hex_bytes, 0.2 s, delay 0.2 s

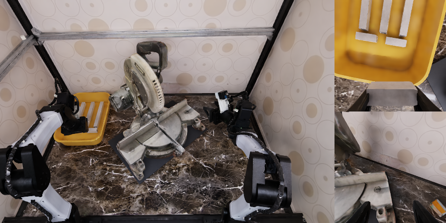R 201 663 587, -49 26 83, 86 1 50, 61. L -424 744 511, -8 94 33, 98 2 20, 58. Camera 882, -1 77 64, 100 1 0

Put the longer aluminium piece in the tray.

8008008008008008005B67D67769507F6803836D46
